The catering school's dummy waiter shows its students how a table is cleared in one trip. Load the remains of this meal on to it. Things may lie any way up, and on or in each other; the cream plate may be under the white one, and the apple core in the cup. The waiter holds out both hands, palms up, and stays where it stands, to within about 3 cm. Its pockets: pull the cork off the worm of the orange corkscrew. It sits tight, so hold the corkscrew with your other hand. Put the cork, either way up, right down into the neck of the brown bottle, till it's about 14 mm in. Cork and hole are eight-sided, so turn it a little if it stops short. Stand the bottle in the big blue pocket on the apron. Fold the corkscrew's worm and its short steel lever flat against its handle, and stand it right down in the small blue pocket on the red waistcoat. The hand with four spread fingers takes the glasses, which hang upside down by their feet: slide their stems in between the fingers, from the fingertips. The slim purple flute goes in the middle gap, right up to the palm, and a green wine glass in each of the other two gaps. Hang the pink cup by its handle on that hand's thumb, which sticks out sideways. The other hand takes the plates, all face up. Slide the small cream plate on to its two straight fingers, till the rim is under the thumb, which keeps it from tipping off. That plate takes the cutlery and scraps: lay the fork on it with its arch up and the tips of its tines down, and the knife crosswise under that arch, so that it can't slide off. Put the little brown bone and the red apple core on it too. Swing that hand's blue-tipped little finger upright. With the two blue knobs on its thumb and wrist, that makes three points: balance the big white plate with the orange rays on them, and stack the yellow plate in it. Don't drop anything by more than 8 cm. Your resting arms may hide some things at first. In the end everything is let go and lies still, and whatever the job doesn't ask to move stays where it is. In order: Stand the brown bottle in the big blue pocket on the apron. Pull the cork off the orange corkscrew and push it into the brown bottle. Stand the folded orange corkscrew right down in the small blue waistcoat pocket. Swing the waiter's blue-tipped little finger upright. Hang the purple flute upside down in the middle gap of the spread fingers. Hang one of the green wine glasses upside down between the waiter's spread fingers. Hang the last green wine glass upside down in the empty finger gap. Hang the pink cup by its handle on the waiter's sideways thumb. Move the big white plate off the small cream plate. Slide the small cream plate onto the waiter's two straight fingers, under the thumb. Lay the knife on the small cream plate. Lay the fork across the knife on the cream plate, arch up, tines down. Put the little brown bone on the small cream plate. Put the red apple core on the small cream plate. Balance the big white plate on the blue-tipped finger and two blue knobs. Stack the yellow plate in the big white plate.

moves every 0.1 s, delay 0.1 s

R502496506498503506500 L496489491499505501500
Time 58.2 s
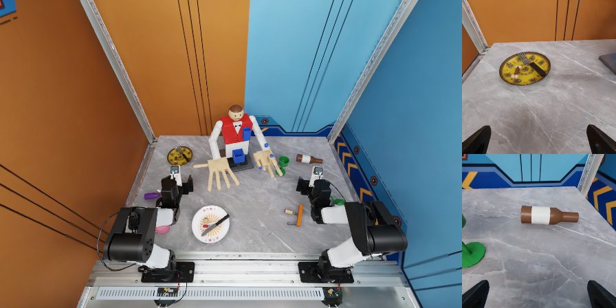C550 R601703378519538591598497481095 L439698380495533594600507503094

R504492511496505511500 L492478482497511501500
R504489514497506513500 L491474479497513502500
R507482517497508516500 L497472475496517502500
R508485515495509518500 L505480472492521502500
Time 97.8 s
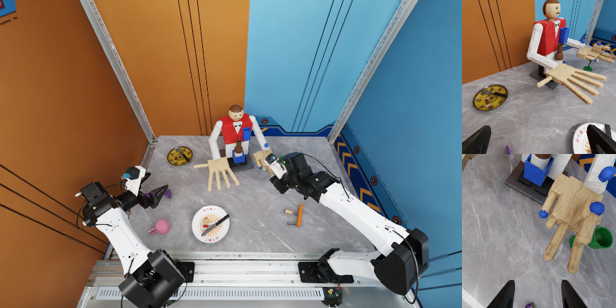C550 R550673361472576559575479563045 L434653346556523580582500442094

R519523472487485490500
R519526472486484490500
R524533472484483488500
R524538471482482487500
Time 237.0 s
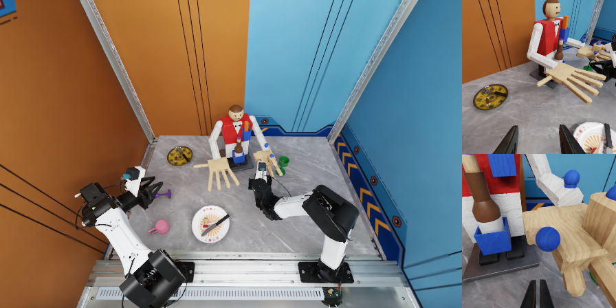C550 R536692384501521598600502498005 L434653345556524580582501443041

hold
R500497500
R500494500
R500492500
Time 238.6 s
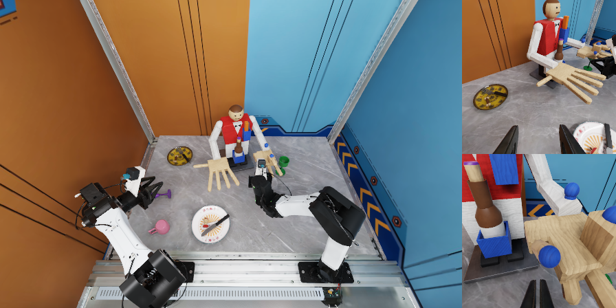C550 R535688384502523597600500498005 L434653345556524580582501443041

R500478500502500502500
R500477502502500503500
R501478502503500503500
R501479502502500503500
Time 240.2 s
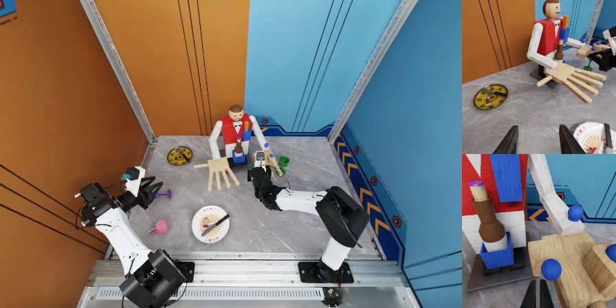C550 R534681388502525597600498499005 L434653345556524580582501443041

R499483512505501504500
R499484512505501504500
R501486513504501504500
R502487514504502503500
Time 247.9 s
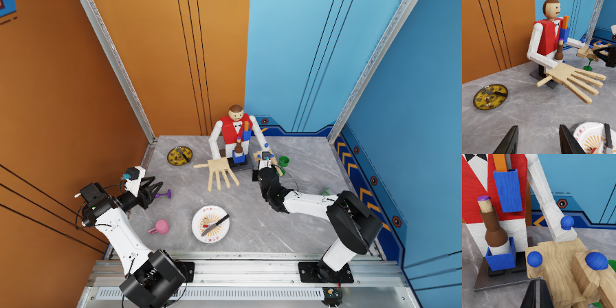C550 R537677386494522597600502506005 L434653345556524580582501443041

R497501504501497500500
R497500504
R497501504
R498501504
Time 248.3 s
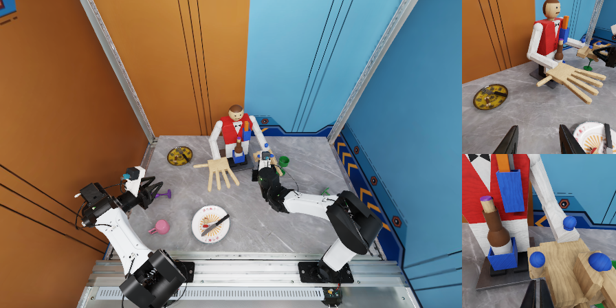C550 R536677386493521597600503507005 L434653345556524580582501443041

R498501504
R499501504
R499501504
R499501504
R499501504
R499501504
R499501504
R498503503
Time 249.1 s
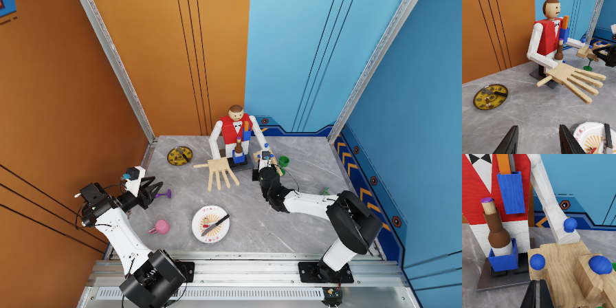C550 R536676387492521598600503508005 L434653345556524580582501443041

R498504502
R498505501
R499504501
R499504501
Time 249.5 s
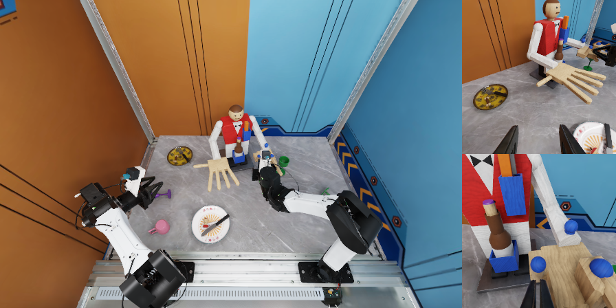C550 R536676387491520598600503508005 L434653345556524580582501443041

R499504501
R499505501
R499505501
R499504501
R499503501
R499503501
R500503501
R499503504
R499503507
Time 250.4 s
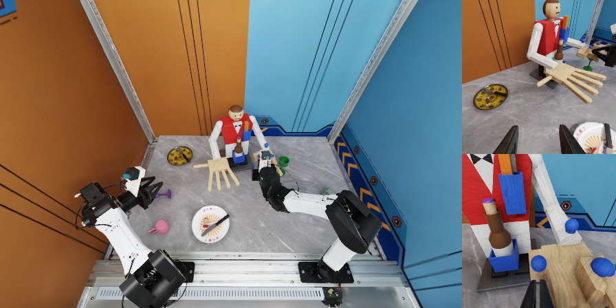C550 R536677387491520597600503509005 L434653345556524580582501443041

R499502506
R498498508
R496494510
R496493509
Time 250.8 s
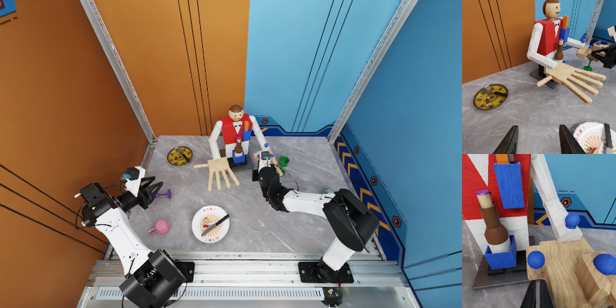C550 R537679388491522597600501508005 L434653345556524580582501443041

R495492511
R495492511
R495491510
R496491511
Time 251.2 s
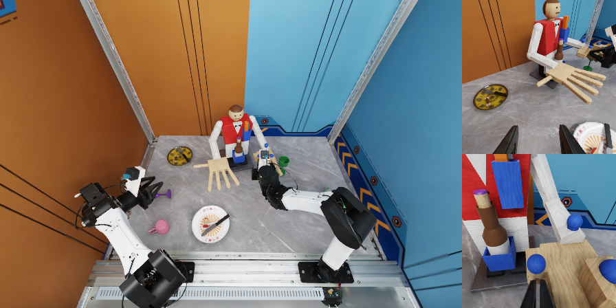C550 R536680390491523597600501509005 L434653345556524580582501443041

R496490513
R496490512
R497491513
R497492513
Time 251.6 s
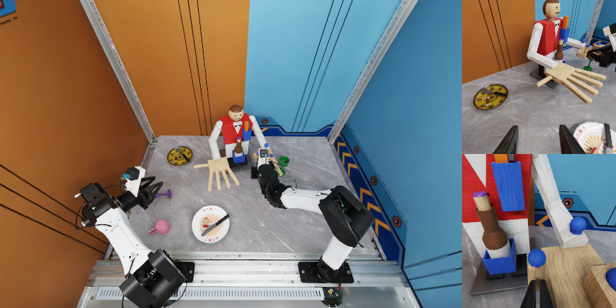C550 R536680392491522597600501509005 L434653345556524580582501443041

R497493512
R500500500500500500500
hold
R500500499
hold
R501496486 L501507504496502506500
R502492473 L502514507492503513500
R505484464499499500500 L500520509488504518500
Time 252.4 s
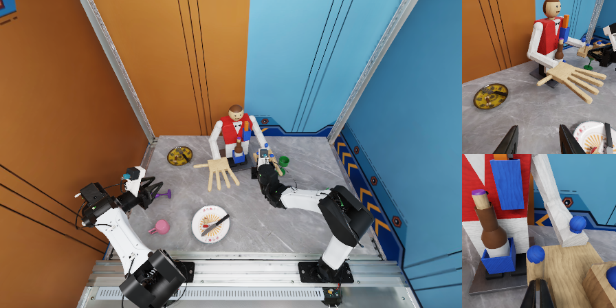C550 R536681391491524597600500509005 L434654346556526579582501442041

R505471461500499500500 L498523509487504522500
R512460472498496497500 L495524508487504522500
R519460482494494493500 L495525506487503521500
R519470489492493490500 L494521504489503518500
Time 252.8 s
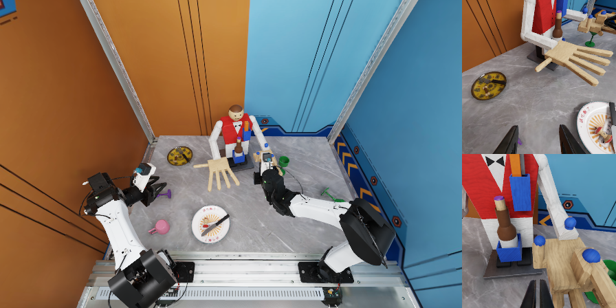C550 R537672380487523596599500513005 L435660348554544571577508436041

R523473492490491488500 L493520504490503518528
R524475490488488487500 L493519504490503518528
R524476488488488487500 L494519504491503517514
R526475484488487488500 L493518504491503517500
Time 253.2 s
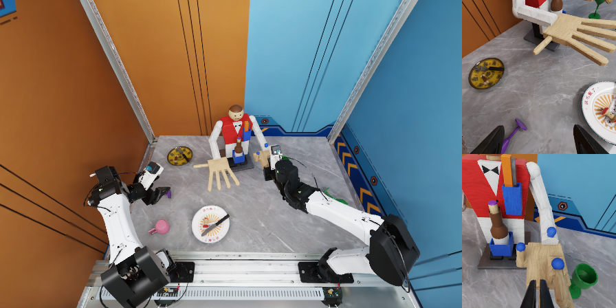C550 R546663379484532593598492520005 L435665350549559564572513432069

R527478481488486489500 L492518504491503517500
R530482479487486489500 L492517505491504517500
R531483475487485491500 L492517504491504517500
R530484471487484492500 L492517504491504517500
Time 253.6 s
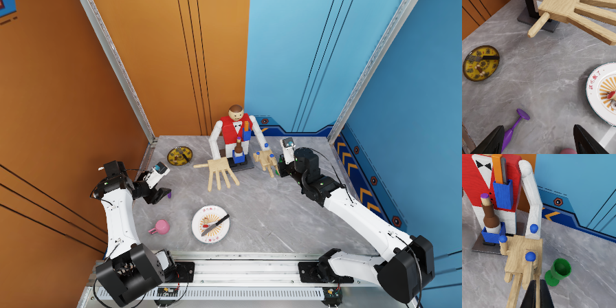C550 R558655377480543588594485529005 L434671351543571556567517427069

R529485469487484493500 L492517504491504517500
R528487465488483495500 L492517504491504517500
R525488462489483498500 L492517505491505517500
R524489460489482499500 L492516505491505517500
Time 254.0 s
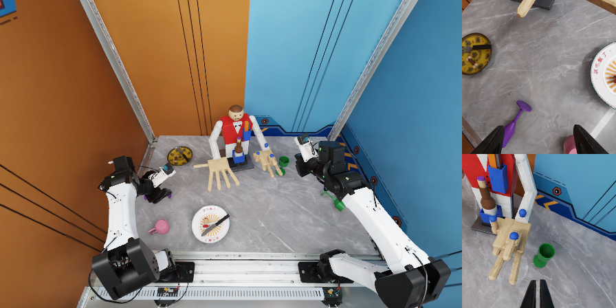C550 R571650371475553581590483539005 L434676352535581547560519422069

R521488457492481503500 L491516505491505518500
R519488456495480506500 L491516505492505518500
R516490455496480509500 L491515505492504518500
R514491457501480513500 L491517506491505519500
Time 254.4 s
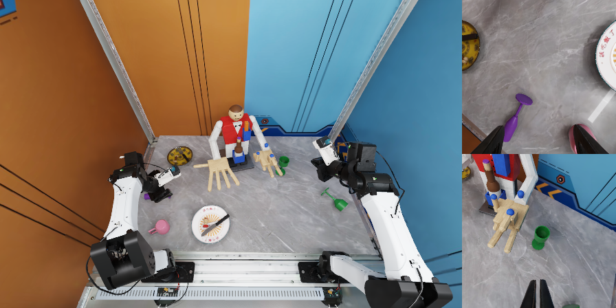C550 R584648363467558574587488549005 L433681353526589537552520417069

R514491460507481517500 L491518509491506521500
R503493468507483515500 L491513508494505517500
R500500471511486516500 L490513509494505519500
R501504474514488518500 L489514510493506521500
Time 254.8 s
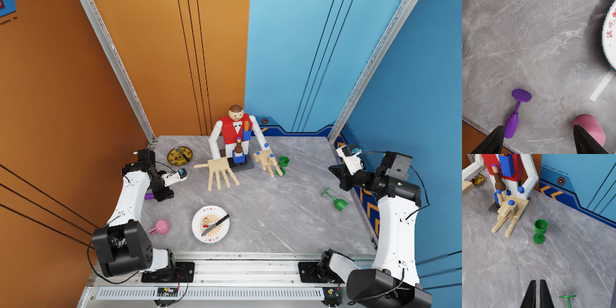C550 R595648354455551574584495554005 L433686354514595527543519412069

R512511473516495520500 L491518513492508523500
R515511476518499519500 L490521514491509524500
R502502482516497514500 L488513511495506519500
R493491489513495508500 L488512512496506520500
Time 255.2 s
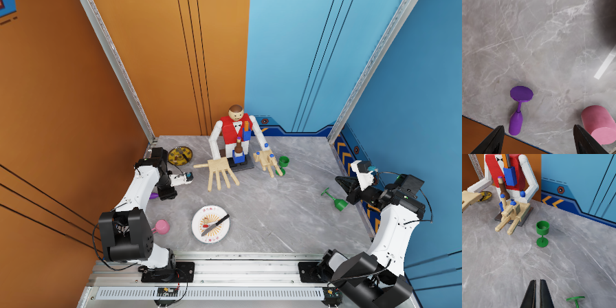C550 R603656348450535580585503552005 L433693357499598517532517407069

R487484495510494504500 L488512514496507521500
R487486495506495503500 L490517516494508523500
R489490495504496504500 L489519516494507523500
R490493495502496504500 L488514515496506520500
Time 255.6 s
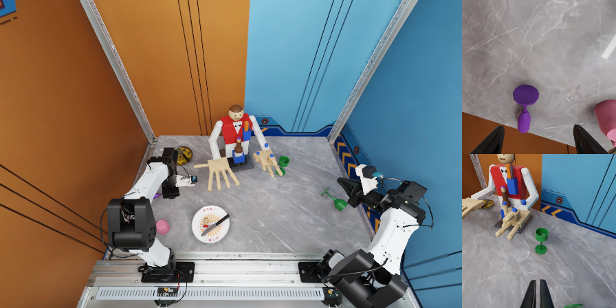C550 R603654347448527581584499554005 L432698360483598512521516404069

R490494496501497505500 L488509514498505517500
R491495496500497505500 L489506512499504515500
R491495496500498505500 L491505511499503513500
R491495496500497505500 L492505510499503512500
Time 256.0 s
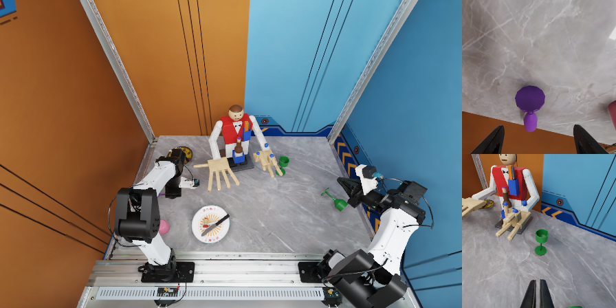C550 R603654347448526581584498554005 L431703363471595510515514402069

R491495496500497505500 L492505509499503511500
R491495495500497506500 L493505509499503510500
R491495495499498506500 L493505509498503510500
R491495495499498506500 L495503507498503508500
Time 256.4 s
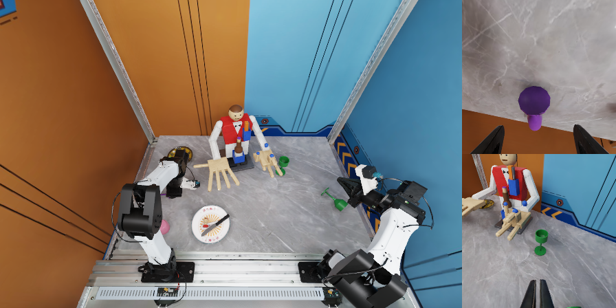C550 R603654347448526581584497555005 L430705364464593509512514402069

R491495496499498506500 L495501506499502507500
R491495496499498506500 L496498504500502505500
R491496496499498506500 L496498504500501505500
R491495496499498505500 L497498503500501504500
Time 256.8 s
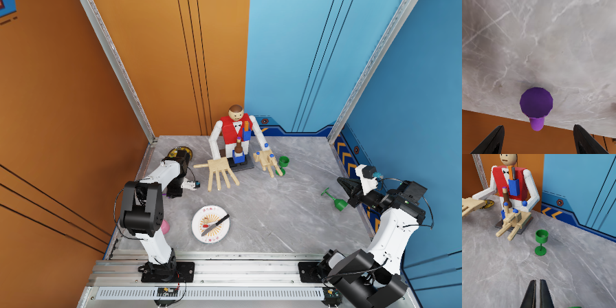C550 R603654347448526581584497555005 L429706365462592509510513401069

R491495495499498505500 L497498503500501504500
R491496495499498505500 L497498503500501504500
R491496495499498505500 L497498503500501504500
R491495495499498506500 L497498503500501504500
R491496495499498506500 L497498503500501504500
R491496495499498506500 L498498502499501504500
R491496495499498505500 L499499502
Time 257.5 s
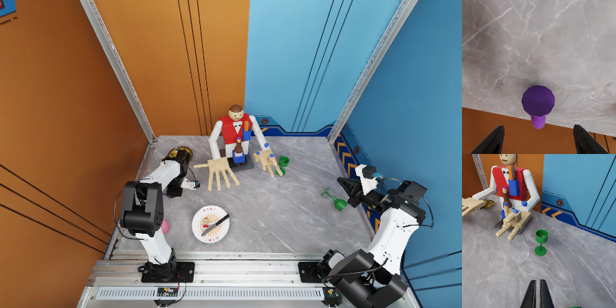C550 R603654347448526581584497555005 L429705366460591509510514401069

R491496495499498505500
R491496495499498506500 L499501498
R491496495499498506500 L499501497
R491496495499498506500 L499501497
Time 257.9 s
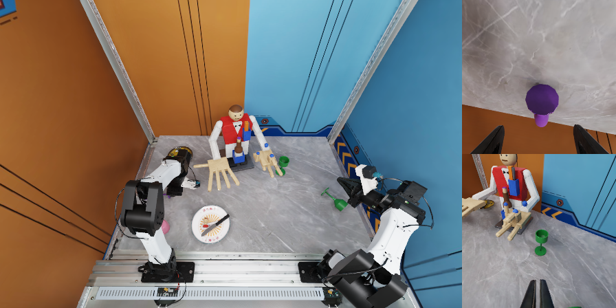C550 R603654347448526581584497555005 L429705367459591510509515401069

R491496495499498505500 L499501497
R491496495499498505500 L499502497
R492496496499498505500 L500502497
R492496496500498504500 L500501497
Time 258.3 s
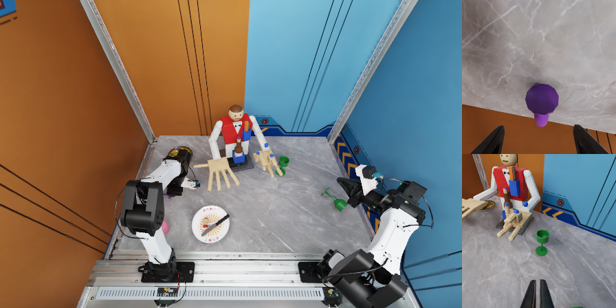C550 R603654347447526581584499555005 L429705367459590510509515401069

R493495496500498504500 L500501497
R493496497500498504500 L500501498
R493496497500498504500 L500501498
R493496497500498504500 L500501498
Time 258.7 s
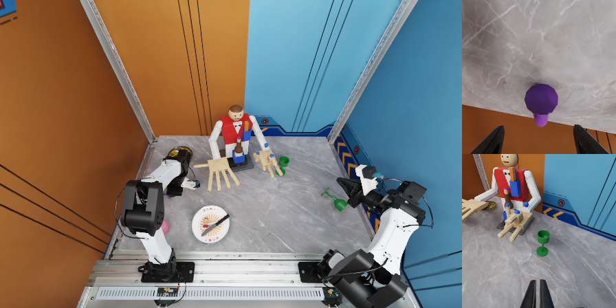C550 R603654347447525581583499555005 L429705366458590510509514401069

R494496497500498503500 L500501498
R494496497500498503500
R494496497500498503500 L495511499
R494496497500499504500 L491518499499499501500
R494496497500499504500 L490520499
R494496497500499503500 L489522497
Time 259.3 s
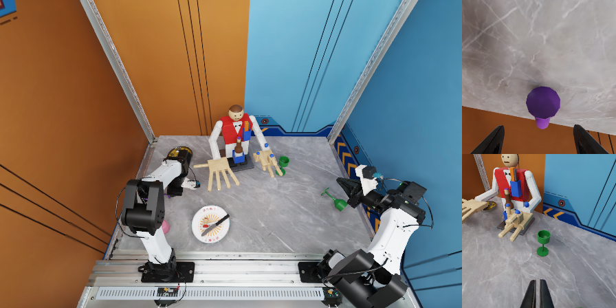C550 R603654346447525581583499555005 L428707367458590510508514401069

R494496497500498503500 L488519498
R494497497499498503500 L489518499
R494497497499499504500 L491514499
R494496498499499504500 L493513498
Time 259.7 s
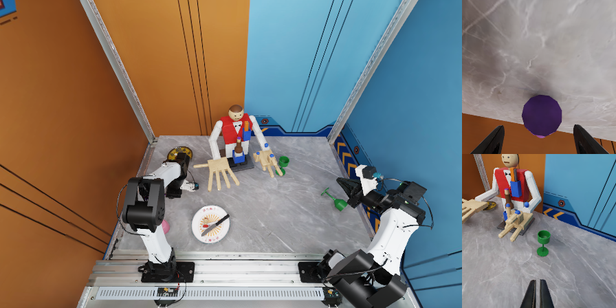C550 R602653346447525581583499555005 L426712367458590509508514401069

R495496498500499503500 L493513497
R495496498500498503500 L492514496
R494496497500498503500 L492515496
R494496497500498503500 L492515496
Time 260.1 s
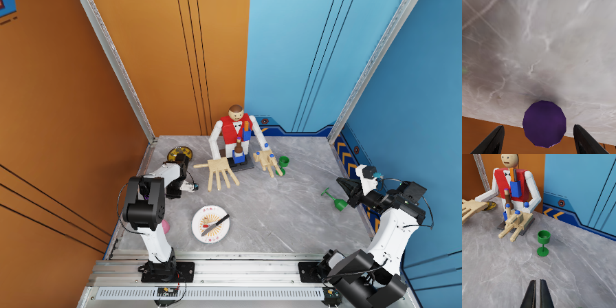C550 R602653346447525581583499555005 L425714368458590510508515401069

R494496498500499503500 L493513495
R494496498500499503500 L494510495
R495496498500499503500 L495507495
R494497497500498503500 L496506495
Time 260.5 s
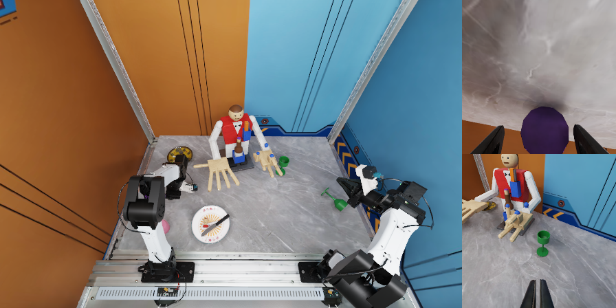C550 R603653346447525581584499555005 L424716368458590510508515401069

R494498497499498503500 L496506494
R494498497499498504500 L496506494
R494497497499498504500 L496506494
R494497498499499504500 L497505495
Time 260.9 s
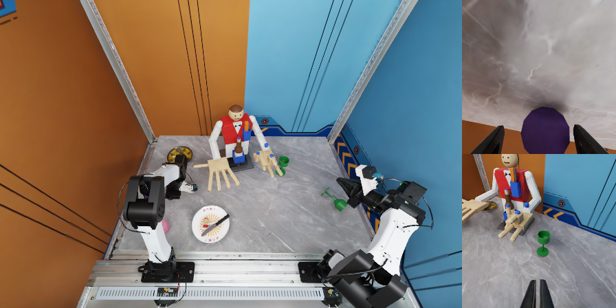C550 R602653346447525581583499555005 L423716368458590510508515401069

R495496498500499503500 L499504496
R495496498500499503500 L500503498
R494497497500498503500 L500503497
R494497497500498503500 L500502498
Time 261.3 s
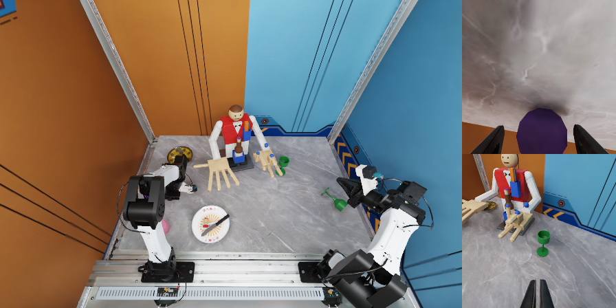C550 R603653346447525581583499555005 L423717368458590509509514401069

R494497497500498503500 L500502497
R494497497500498503500 L500502498
R494496497499499504500 L499502498
R494497497499499504500 L500502498
R494497497499499504500 L500502498
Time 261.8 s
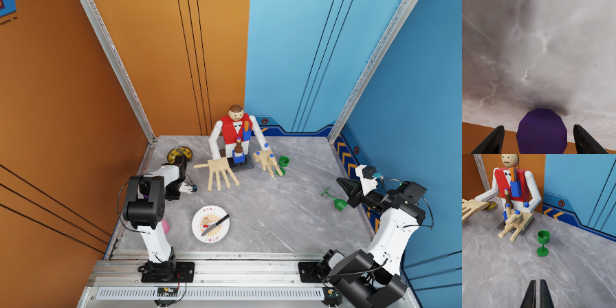C550 R602653346447525581583499555005 L423717368458590509509514401069

R494497497500499503500 L500502498
R494497497500499503500 L500502498
R494497497500498503500 L500502498
R494497497499498504500 L500502498
R494497498499498504500 L500502498
R495497498499499504500 L500501498
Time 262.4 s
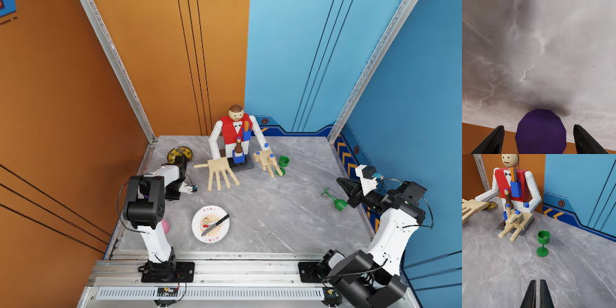C550 R602653346447525581583499555005 L423717367458590509509514401069

R495496498500499503500
R495496498500499503500
R494496498500498503500
R494497497500498503500
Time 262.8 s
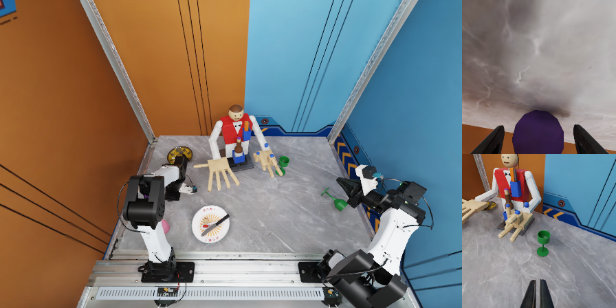C550 R602653346447525581583499555005 L423717367458590508509513401069

R494497497500498503500 L500500501501499500460
R494497497499498504500 L500500501501499500460
R494497497499499504500 L500500500501499500460
R494496498499499504500 L500499500500499500460
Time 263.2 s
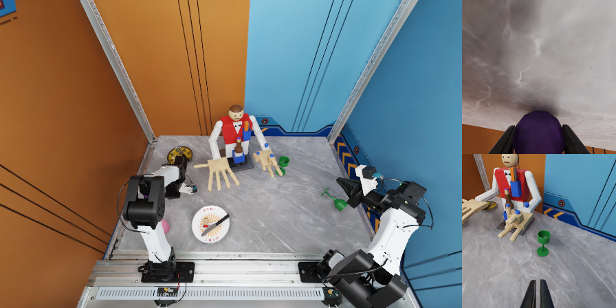C550 R602653346447525581583499555005 L423717367458590509509513401046

R495496498500499503500 L500500500500499500460
R495496498500499503500 L500499500500499500460
R494496497500498503500
R494496497500498503500
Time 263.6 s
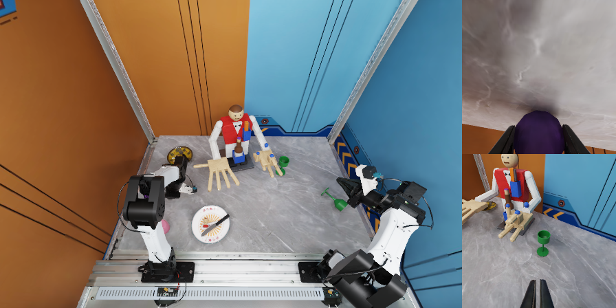C550 R603653346447525581583499555005 L423718367457590509509513401046

R494496497500498503500
R494496498500499503500
R495496498500499503500
R495496498500499503500
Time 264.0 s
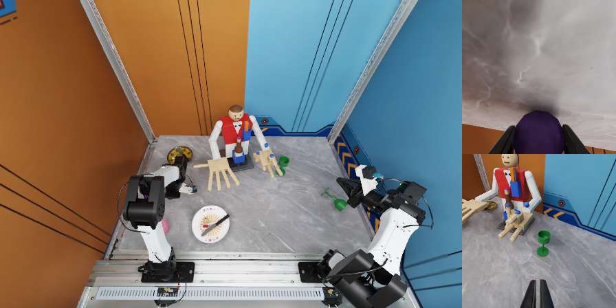C550 R602653346447525581583499555005 L423718367457590509509514401046

R494497497499498503500
R494497497499498503500
R494497497499498504500
R495496498500499503500
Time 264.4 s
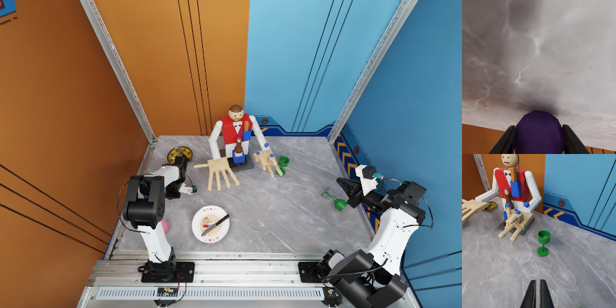C550 R602654346447525581583500555005 L423718367457590508509513401046

R495496498500499503500
R495496498500499503500 L500499502
R494496498500499503500 L500499502
R494496497500499503500 L500499502
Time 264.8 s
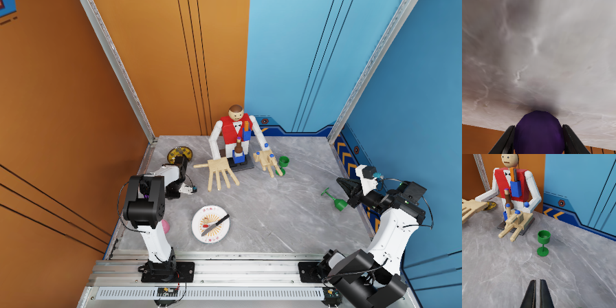C550 R603653346447525581583499555005 L423718366457590508510513401046

R494496497500498503500 L500499502
R494497497500498503500 L500499502
R494497497499498503500 L500499502
R494497497499498504500
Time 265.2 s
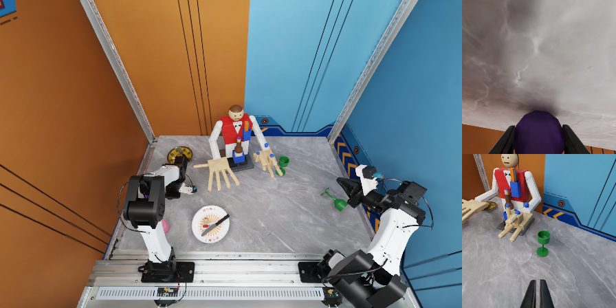C550 R602653346447525581583499555005 L423717367457590508510513401046

R495497498499499504500
R495496498500499503500
R495496498500499503500
R495496498500499503500
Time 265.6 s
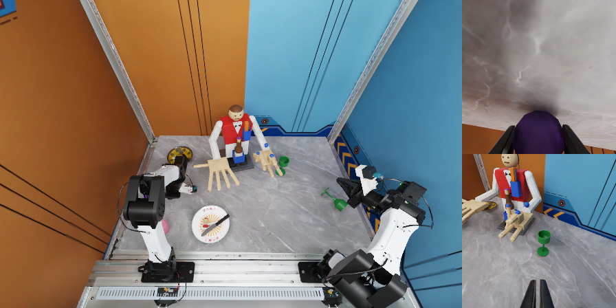C550 R602653346447525581583499555005 L423717367457590508510513401046

R494496497500499503500
R494496497500498503500
R494497497500498503500
R494497497500498503500 L500487501
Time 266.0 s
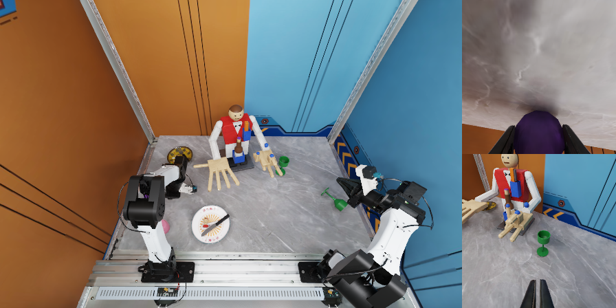C550 R602653346447525581583499555005 L423717367457590508510513401046

R494497498499499503500 L500474501
R494496497499499504500 L507458493503499496490
R495496498500499504500 L514446484505498493490
R494497497500498503500 L524439471508496487490
